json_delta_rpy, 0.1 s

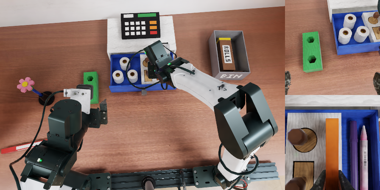R 428 -62 81, 52 0 -85, -1 -100 0, 12. L 259 184 212, 76 -12 -64, -15 -99 1, 89. Camera 72 30 786, 32 -2 -95, -7 -100 0

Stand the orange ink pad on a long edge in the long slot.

{"right": {"position": {"x": 1.8, "y": 1.4, "z": -1.2}, "rotation": {"roll": 0.1, "pitch": 1.3, "yaw": 0.1}, "grip": 0.00}, "left": {"grip": 0.94}}
